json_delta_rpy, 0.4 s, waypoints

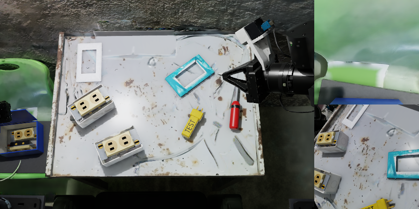R 280 -132 844, 27 76 -58, 63 -60 -49, 0. L 341 551 436, 54 7 -84, 13 -99 0, 28. Camera -1 -8 1504, 31 4 -95, 1 -100 -3

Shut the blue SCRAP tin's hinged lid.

{"right": {"position": {"x": -0.1, "y": -0.1, "z": -0.1}, "rotation": {"roll": -0.1, "pitch": 0.0, "yaw": 0.0}}, "left": {"position": {"x": 0.0, "y": -0.2, "z": -0.3}, "rotation": {"roll": -0.1, "pitch": 0.0, "yaw": -0.1}, "grip": 0.21}}
